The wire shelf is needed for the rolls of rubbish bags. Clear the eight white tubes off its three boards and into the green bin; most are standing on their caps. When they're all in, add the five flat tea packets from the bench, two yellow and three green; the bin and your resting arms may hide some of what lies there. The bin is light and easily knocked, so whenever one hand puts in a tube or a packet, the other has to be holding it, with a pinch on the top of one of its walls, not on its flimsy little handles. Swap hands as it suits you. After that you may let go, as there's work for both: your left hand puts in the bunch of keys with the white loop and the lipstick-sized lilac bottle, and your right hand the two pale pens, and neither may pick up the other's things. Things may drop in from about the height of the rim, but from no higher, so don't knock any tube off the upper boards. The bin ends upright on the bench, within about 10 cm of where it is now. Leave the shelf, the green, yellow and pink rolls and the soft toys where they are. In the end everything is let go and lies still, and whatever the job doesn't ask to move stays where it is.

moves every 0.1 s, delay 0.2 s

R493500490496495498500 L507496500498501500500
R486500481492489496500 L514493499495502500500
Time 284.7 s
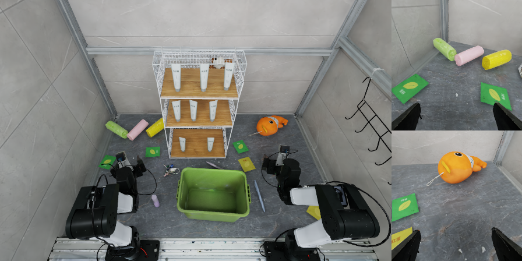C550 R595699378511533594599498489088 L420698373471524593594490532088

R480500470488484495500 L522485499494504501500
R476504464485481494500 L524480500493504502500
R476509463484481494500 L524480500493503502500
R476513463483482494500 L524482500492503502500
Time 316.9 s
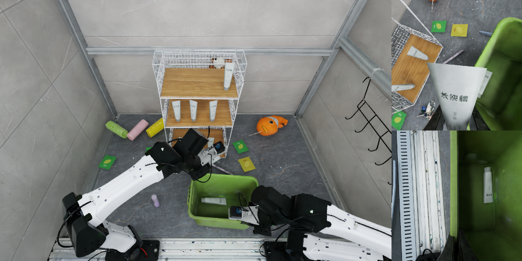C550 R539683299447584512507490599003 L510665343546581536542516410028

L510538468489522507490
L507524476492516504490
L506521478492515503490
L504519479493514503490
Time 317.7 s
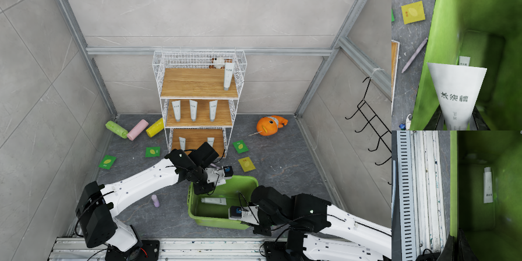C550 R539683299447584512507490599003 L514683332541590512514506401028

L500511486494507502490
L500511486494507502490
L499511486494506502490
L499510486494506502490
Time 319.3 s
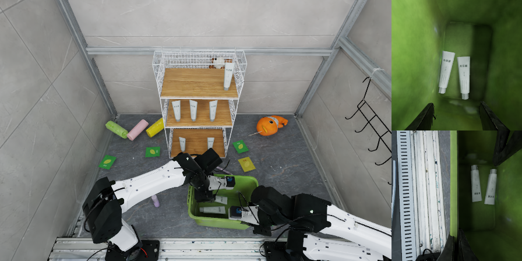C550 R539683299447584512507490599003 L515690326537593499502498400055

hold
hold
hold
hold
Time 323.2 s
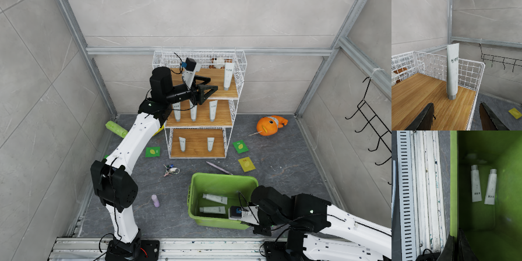C550 R539683299447584512507490599003 L518608395593498538538493408055

L495479501506498496500
L495480501506498496500
L495480501506498496500
L496483501505499497500
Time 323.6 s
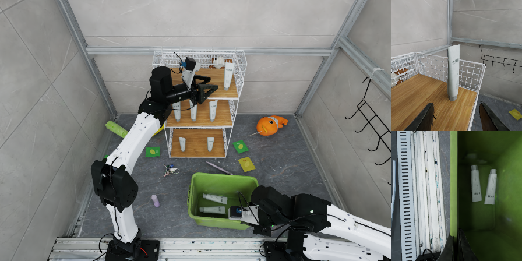C550 R539683299447584512507490599003 L518608396592497538538493408055

L497488501503499498500
L499495501
L500502502
L501505502
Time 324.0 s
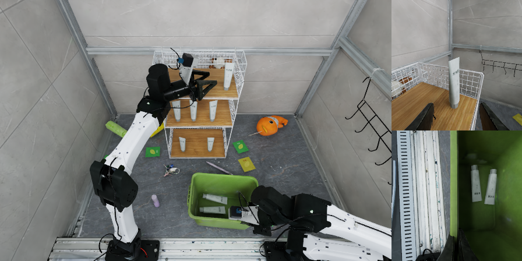C550 R539683299447584512507490599003 L517602396592492538538496408055

L501505502
L501504501
L500504501
L500503500
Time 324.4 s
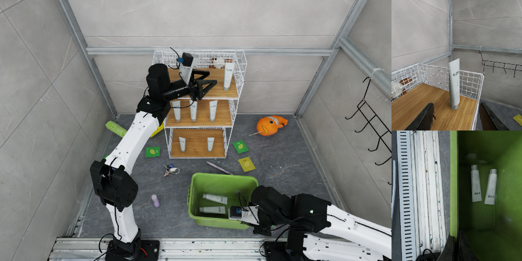C550 R539683299447584512507490599003 L517602396592492538538497408055

L500503500
L500503500
L500503500
L500503500
L510505506499499500490
L521508513499499500490
L530510519499498501495
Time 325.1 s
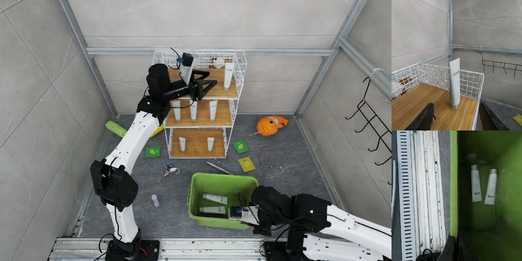C550 R539683299447584512507490599003 L517602396592492538538497408053

L536508519
L534504515
L529498511
L519494507
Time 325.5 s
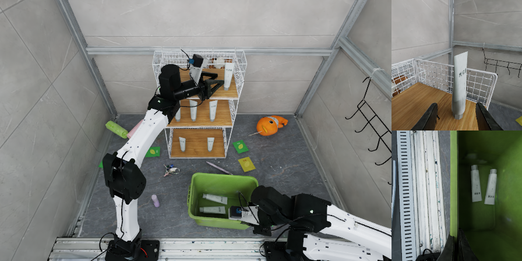C550 R539683299447584512507490599003 L526607402592494539538494408046

L514493504503499500500
L512493503503500500500
L509494501503500499500
L507496500
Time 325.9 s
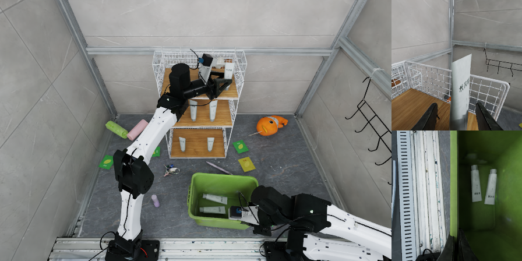C550 R539683299447584512507490599003 L532608404592494539539493408046

L505497498
L504497499
L504497499
L504497499
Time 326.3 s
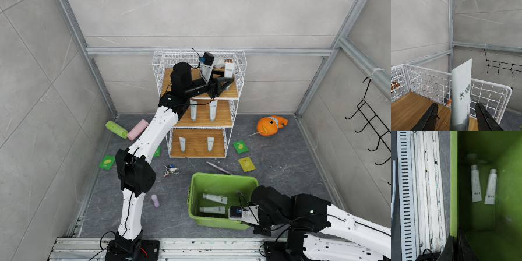C550 R539683299447584512507490599003 L534607405592493539538494408046

L503497499502499500460
L502497499502499500460
L500496500502500500477
L499497500502500500480
L499497499501500500480
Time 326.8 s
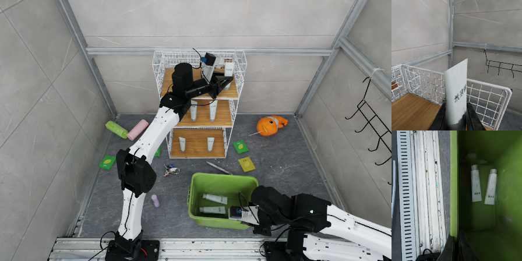C550 R539683299447584512507490599003 L535607405592493539539494408021

L499497499501500500480
L497494498500500500490
L496491497499500501490
L493482496
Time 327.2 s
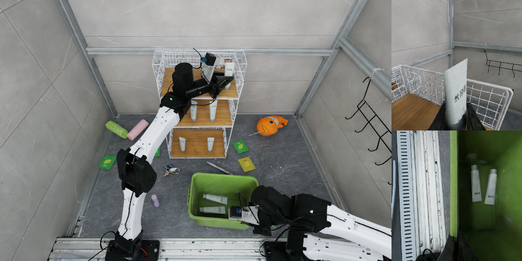C550 R539683299447584512507490599003 L535607405592493539539495408021

L492477497500500500490
L494487498
L497501501497501501490
L499512504495501502490
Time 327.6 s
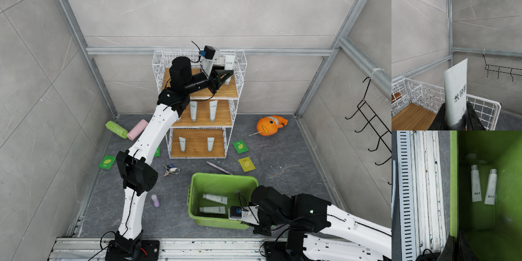C550 R539683299447584512507490599003 L534598403592490539539498408021

L499512504495500502490
L498509504496500502490
L497507503497500501490
L497505502
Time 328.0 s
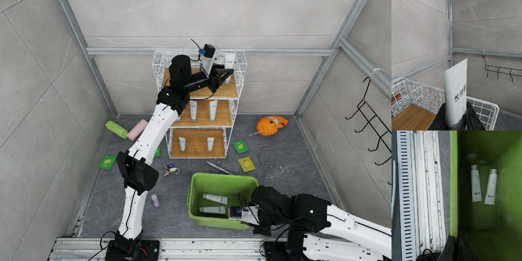C550 R539683299447584512507490599003 L534598403592491539539498408021

L498503502
L500503500
L501502499
L502503499
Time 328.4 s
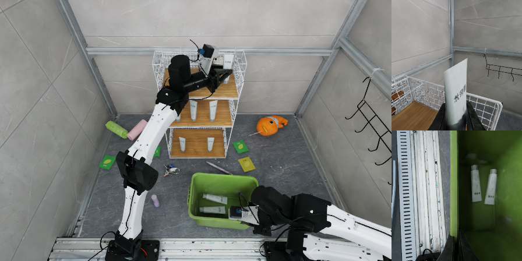C550 R539683299447584512507490599003 L533599404591492540540497408021

L501501499
hold
L500498498
L500499499
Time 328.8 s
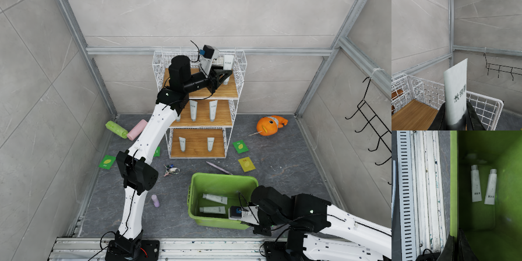C550 R539683299447584512507490599003 L533600404592493539539496408021

L500498499
L500498499
L500497499
L500497499
L498502488498502505490
L497506478495503510490
L495510466493504515490
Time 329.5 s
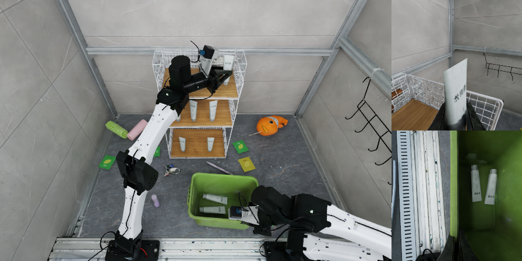C550 R539683299447584512507490599003 L533600404592493539539496408021

L491505454495505517490
L488496445499506517490
L489497440500508517490
L491502443502508516490
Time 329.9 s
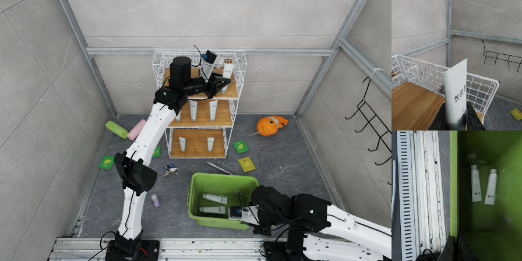C550 R539683299447584512507490599003 L532608399592509537538492408021

L491509447502508515490
L490517452502508515490
L490523456502507514490
L491528460502507514490
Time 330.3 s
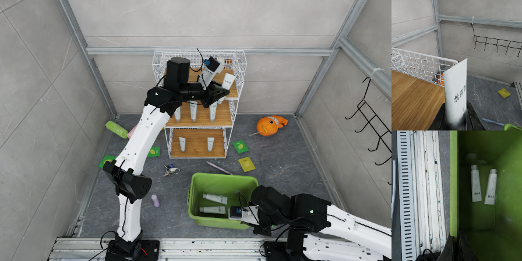C550 R539683299447584512507490599003 L529610384592524530532496405021

L491530463502506513490
L491529466503506512490
L490530468503505512490
L490529469504505511490
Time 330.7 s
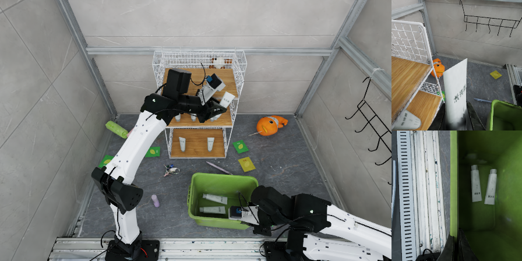C550 R539683299447584512507490599003 L526621373590537523526496404021

L491529469504505511490
L491530469504505511490
L492530470504504511490
L492531471503504511490
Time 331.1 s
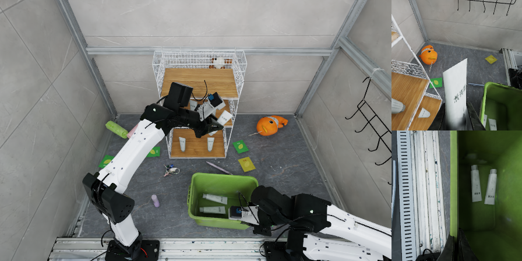C550 R539683299447584512507490599003 L524633364586548518522497402021

L492531472503504511490
L492531473503504511490
L492532473503504511490
L493532474503504511490
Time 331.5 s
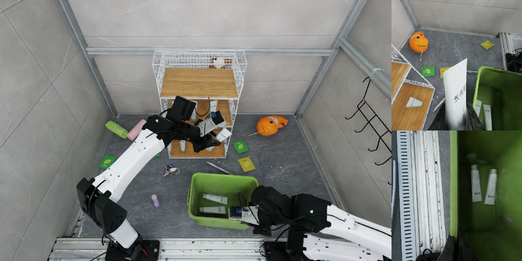C550 R539683299447584512507490599003 L522644356581556514518498402021

L494532474503504510490
L494532475503504510490
L495532476503504510490
L496530478504504509490
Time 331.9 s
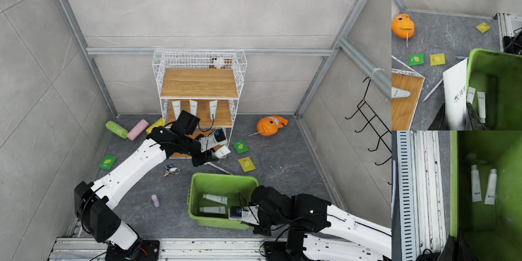C550 R539683299447584512507490599003 L520658346573567508514497401021

L497530479504504509490
L498531479504504509490
L498530480504504508490
L498518487504503505490
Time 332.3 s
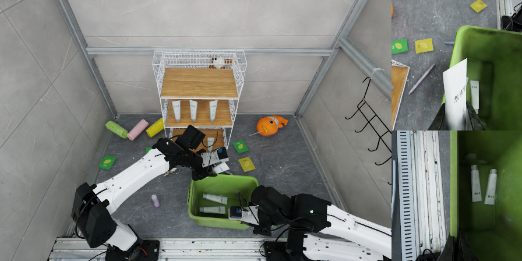C550 R539683299447584512507490599003 L519671338565576503510496401021

L498515489504502505490
L499513491505502504490
L499516488504503504490
L498512491503502503490
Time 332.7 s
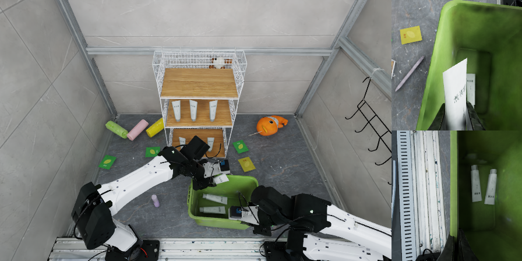C550 R539683299447584512507490599003 L518680332559581501507496400021

L499507493503502502490
L500504494502502502490
L499505492502502502490
L498507492501502502490
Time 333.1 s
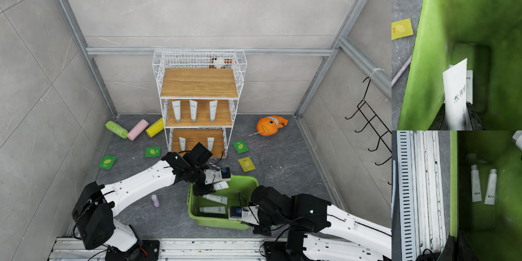C550 R539683299447584512507490599003 L518685329556583500505497400021

L497508492501501503490
L498506493501501502490
L499505493501501502490
L498506494500501502490
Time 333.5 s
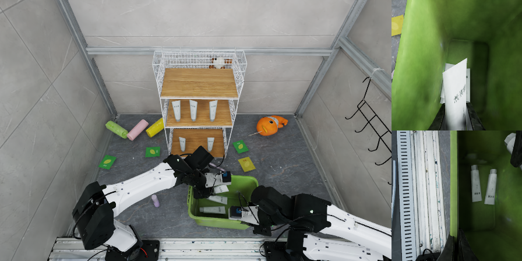C550 R539683299447584512507490599003 L518688327554584499503497400021

L498504496
L498502497
L499501498501501501535
L499501498501501501535
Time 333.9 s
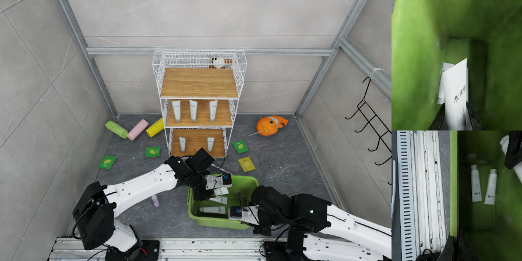C550 R539683299447584512507490599003 L518689326553585498502496400021

L498501498501501501527
L498502498
L498502498
L498501498
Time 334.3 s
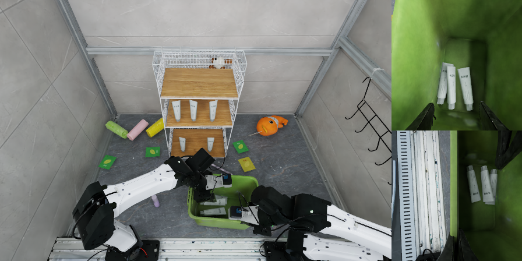C550 R539683299447584512507490599003 L518689326553585498502497400054

hold
hold
hold
hold
